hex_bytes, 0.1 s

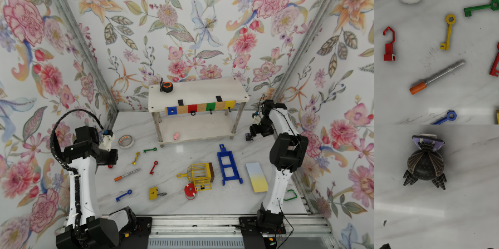R 411 780 551, 1 100 5, 99 -2 11, 71. L -344 656 345, 1 91 40, 100 -1 0, 28. Camera 878, -1 77 64, 100 1 0

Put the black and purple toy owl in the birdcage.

83A80081B8008028133E9800800800800800800B02
